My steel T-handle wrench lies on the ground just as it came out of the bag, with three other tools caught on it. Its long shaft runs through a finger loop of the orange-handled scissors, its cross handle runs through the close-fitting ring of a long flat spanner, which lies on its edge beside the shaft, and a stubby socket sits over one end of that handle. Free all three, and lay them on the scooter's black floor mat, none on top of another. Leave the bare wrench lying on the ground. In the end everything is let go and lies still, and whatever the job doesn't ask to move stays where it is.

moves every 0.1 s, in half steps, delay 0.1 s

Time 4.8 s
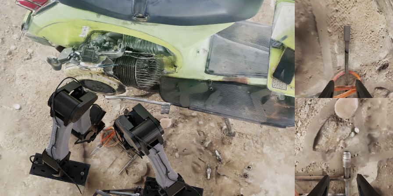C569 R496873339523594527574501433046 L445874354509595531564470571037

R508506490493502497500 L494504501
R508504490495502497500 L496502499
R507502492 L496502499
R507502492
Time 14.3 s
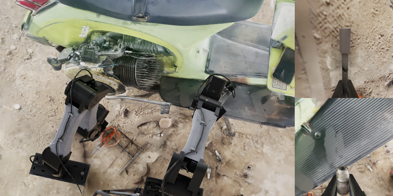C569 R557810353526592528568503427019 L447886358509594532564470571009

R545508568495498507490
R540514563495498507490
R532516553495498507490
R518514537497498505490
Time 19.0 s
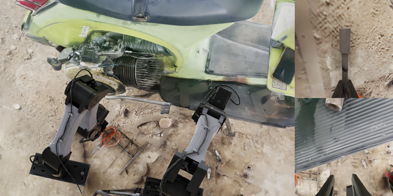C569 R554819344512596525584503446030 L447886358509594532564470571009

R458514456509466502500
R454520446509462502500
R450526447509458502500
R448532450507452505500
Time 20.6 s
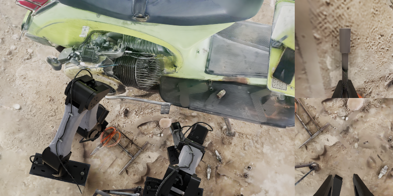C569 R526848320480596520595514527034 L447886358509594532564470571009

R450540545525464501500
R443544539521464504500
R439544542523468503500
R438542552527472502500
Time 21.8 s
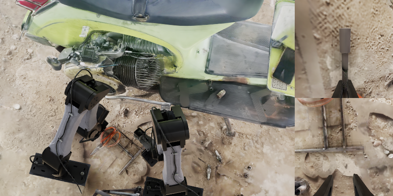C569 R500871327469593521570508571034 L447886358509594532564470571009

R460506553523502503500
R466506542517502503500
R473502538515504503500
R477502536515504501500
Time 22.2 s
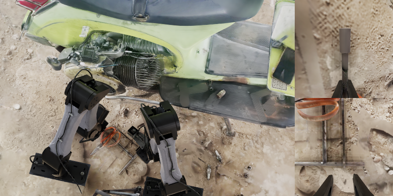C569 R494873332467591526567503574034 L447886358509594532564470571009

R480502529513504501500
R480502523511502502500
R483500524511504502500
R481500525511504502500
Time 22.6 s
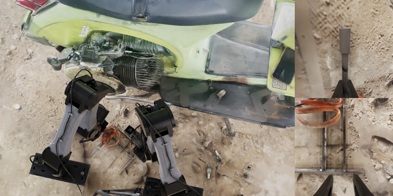C569 R492875334467590528566501575034 L447886358509594532564470571009

R484500522508504500500
R490496521508504500500
R496494517506506501500
R497494515506506501500
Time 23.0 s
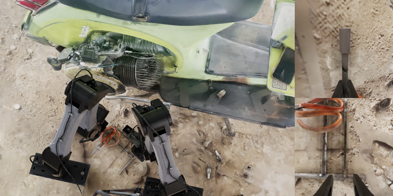C569 R490876335466590529565500576034 L447886358509594532564470571009

R497494513504506501500
R497494513504506501500
R496496511504504501500
R496496511
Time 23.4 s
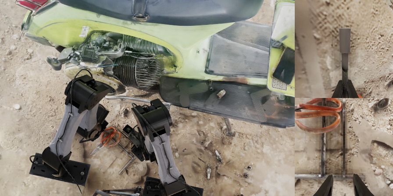C569 R490875335467589530566499575034 L447886358509594532564470571009

R496496509
R499498504
hold
hold
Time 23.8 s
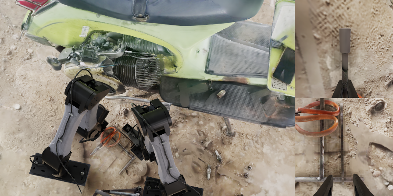C569 R490875337467589532567498574034 L447886358509594532564470571009

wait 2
R493514506
R486528509
R486528509
R488528509
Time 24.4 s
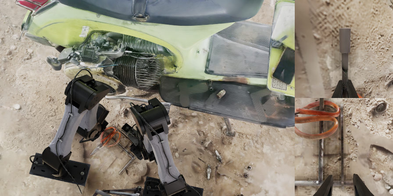C569 R489877338467589532567498575034 L447886358509594532564470571009

R490524510
R490526510
R491524506
R493520506
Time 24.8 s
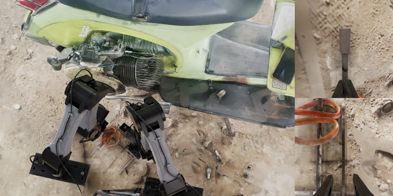C569 R486881339466589532566499575034 L447886358509594532564470571009

R495520503
R495520505
R497518503
R498516500
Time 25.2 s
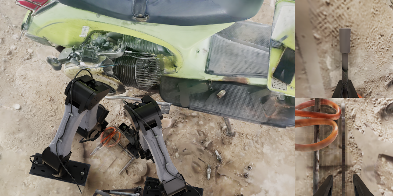C569 R485883340466588532566498575034 L447886358509594532564470571009

R500512498
R501510496
R501508496
R502506498
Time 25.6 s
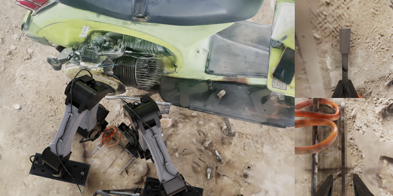C569 R484885341466588532566498575034 L447886358509594532564470571009

R502506498
R503506495
R503506495
R503504495
hold
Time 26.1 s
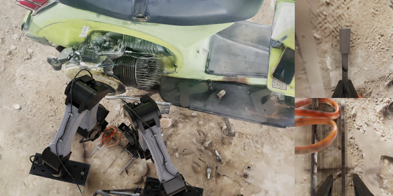C569 R484885341466589532566499575034 L447886358509594532564470571009

hold
hold
R500500500500500500495
R500500500500500500495
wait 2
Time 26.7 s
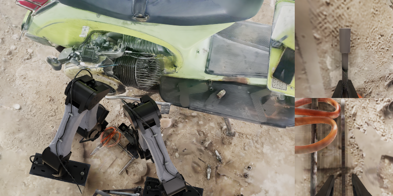C569 R484885341466589532566499575030 L447886358509594532564470571009

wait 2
R500500500500500500490
R500500500500500500490
R500500500500500500495
hold
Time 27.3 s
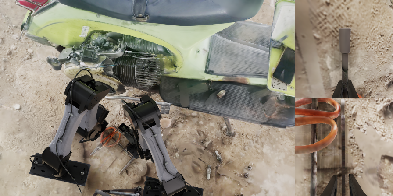C569 R484885341466589532567499575021 L447886358509594532564470571009

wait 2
R500500500500500500491
R500500500500500500491
R500500500500500500495
hold
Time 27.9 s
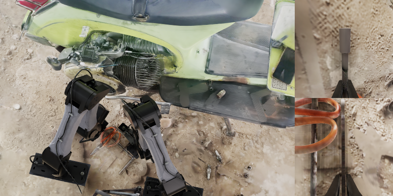C569 R484885341466589532567499575012 L447886358509594532564470571009

hold
hold
R500500500500500500488
R500500500500500500488
R500500498500500500495
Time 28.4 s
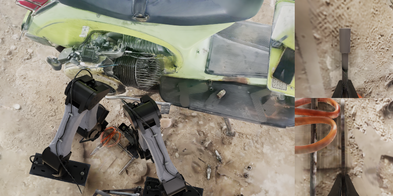C569 R485885341466589532567498575007 L447886358509594532564470571009

R500500498500500500495
R500500498500500500495
R502498502503500503495
R505496505503498505495
R513496514506500507495
R517494521506498507495
R525494529505498505495
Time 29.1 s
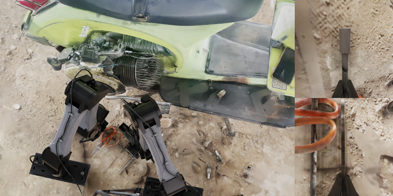C569 R485885341465588532567500574006 L447886358509594532564470571009

R528496535506496501495
R527496531504492499495
R522496526500490500495
R513496514498488502495
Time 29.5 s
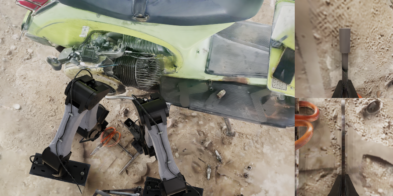C569 R489885346465587536570498572006 L447886358509594532564470571009

R517496521500490500495
R522496526503492495495
R525496531505494493495
R525496531506496491495
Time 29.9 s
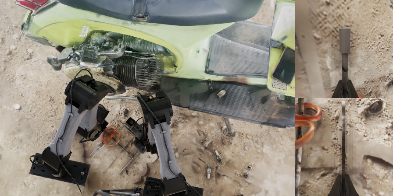C569 R489885346459586532567504574006 L447886358509594532564470571009

R528494535508496488495
R530494536508496488495
R531492538508498490495
R533492540508500490495
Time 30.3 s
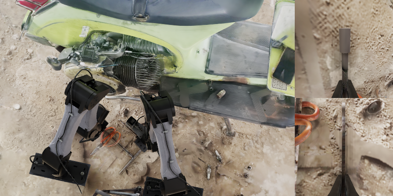C569 R490885347459586531566505575006 L447886358509594532564470571009

R531492538508500490495
R526492535508500488495
R523492530506502489495
R523492530506502489495
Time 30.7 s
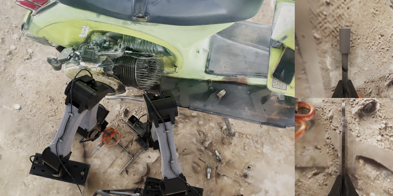C569 R492885349458585531565504576006 L447886358509594532564470571009

R522492528506502491495
R522492528506502491495
R517494521505502493495
R506494509
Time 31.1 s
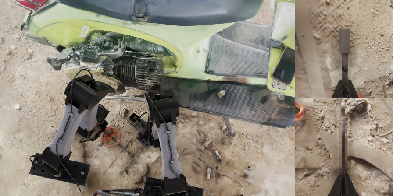C569 R495885352463586534566500575006 L447886358509594532564470571009

R497496495
R492496493
R492496493
R491496494
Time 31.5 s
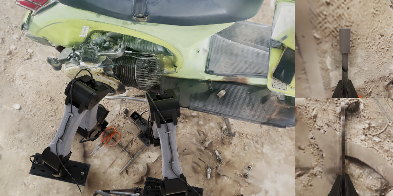C569 R496885353465587535567497574006 L447886358509594532564470571009

R492498493
R492498493
R492498493
R492498493
R493498495
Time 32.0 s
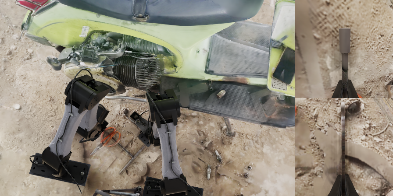C569 R496885353465587534566498575006 L447886358509594532564470571009

R496498499
hold
hold
hold
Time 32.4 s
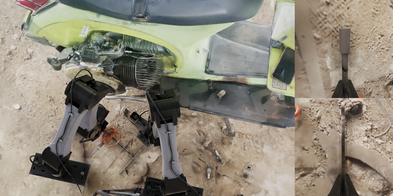C569 R495885353463586534566499575006 L447886358509594532564470571009

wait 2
R506486491
R514472479
R537460472500510502495
R556458474499518506495
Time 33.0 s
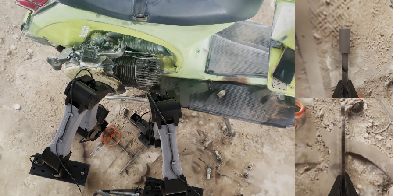C569 R496882350463587533566500575006 L447886358509594532564470571009

R562464476498522509495
R567466478499524513495 L496502501500500502522
R564468474497526515495 L496502501500500502522
R562470473497524515495 L498500500500500502518
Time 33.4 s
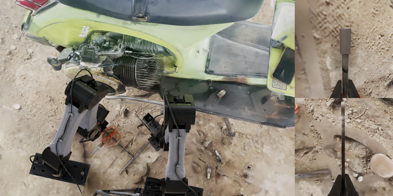C569 R508876347465585539577503564006 L447886358509594532564470571020

R558468465495526515495 L496496499
R555466462494526518495 L495498497
R545472462493524516495 L495498497
R542470458494526518495 L494488493
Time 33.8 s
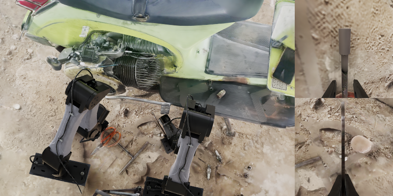C569 R519871344467583545586507550006 L447886359509594532564470571029

R541468452492528520495 L494476491
R527472455492522518495 L494474489
R531468453492528520495 L493456487
R530466449492532522495 L495438485
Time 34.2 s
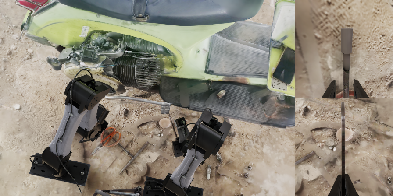C569 R531864339473581552594512531006 L446885358508595531564471571030

R533458442493540524495 L495440478502512500500
R533454442493544526495 L497450474502526498500
R521454444494542528495 L495474466498540498505
R513456446494542530495 L498488464495550497505
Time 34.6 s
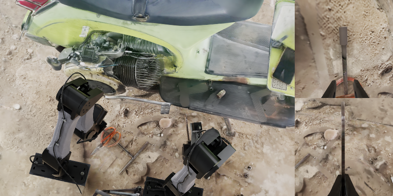C569 R543856333483579559599516507006 L445878355510594531569471567031

R503456448495542532495 L507488474498556492506
R498456451495544534495 L512488479502558489500
R495456458497548535495 L516486480503560487500
R494456462498550537495 L518486480503562487500
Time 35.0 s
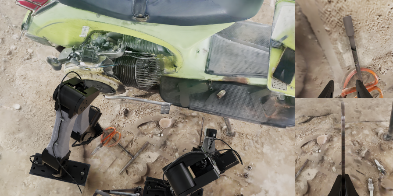C569 R550848327494577563597519487006 L443879350513596525581475553037

R494456471500552537495 L518486480501562487505
R495456477502554536495 L518486478501564487505
R501454485504556536495 L515486476501564487506
R506454489505558534495 L512484471499564488500
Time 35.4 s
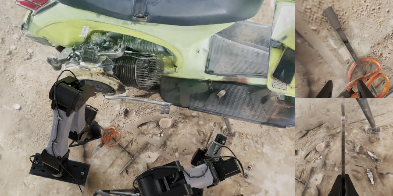C569 R553839322507575565588527461006 L443878348523595519592473527043

R511452496505560532495 L512482469500564490505
R520450500504562530495 L512480469499564488500
R530450506502564526495 L515476474499564488500
R537448511501566524495 L513474477499562488500
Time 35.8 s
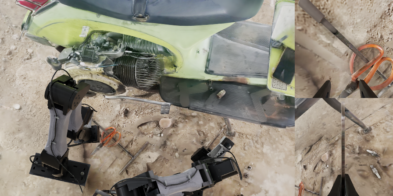C569 R554832322517573567572537441006 L443878345528596510596472501048

R545446517500570520495 L513474475499562488500
R554444521501574516495 L513474477499562486500
R562442532503576512495 L511474477499562486500
R571436538504578507495 L513474475499562486500
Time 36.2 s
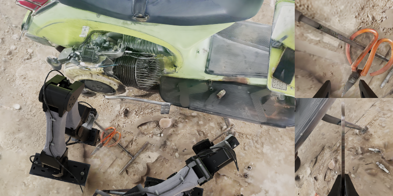C569 R555826326524575562552544427006 L443877342530595500592471475048

R585428553506580501495 L513472475499560486500
R593426564508582498495 L513470475497558484500
R584438548509568492495 L512474481497544486500
R585438551512566489495 L510474481497540486500
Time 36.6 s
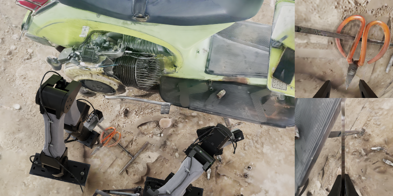C569 R559821333531578554531545416006 L443875341531595492583469453048

R584438560514564487495 L510472479497540486500
R580436569514558487495 L510472481497536486500
R580434579516556486495 L512474489499526486500
R581428583519552482495 L512478491499516486500
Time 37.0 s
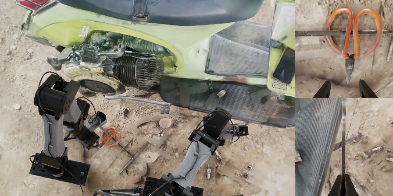C569 R565819341540582541505543410007 L443874339529594484571468437048

R580424589518548480495 L512480491497508488500
R576422590522540477495 L516480497499504488500
R566420580525528474495 L516480499499500488500
R562432579527520474495 L516480501499500488500
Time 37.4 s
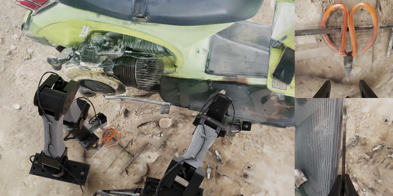C569 R569819346544585528486538409007 L443874338529594482568467434048

R559440577527516472495 L514484499500500490500
R560446579526514470495 L507490494496500493500
R556446578526512470495 L502496491
R554448579529510471495 L499498494
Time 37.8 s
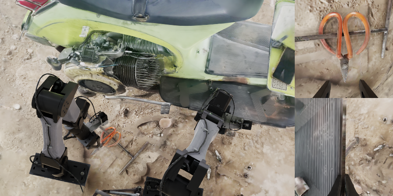C569 R571820347546585525481537409007 L445872339533593483566464434048

R556452582529510473495
R556458580529508473495
R554464581531508473495
R554464581531508475495
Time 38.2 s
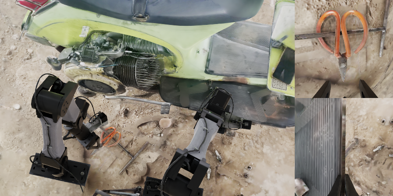C569 R571820347547585523480536409006 L445872338534592481566463434048

R552464581531506475495
R552464581531506475495
R550464581532506477495
R548464582532504477495
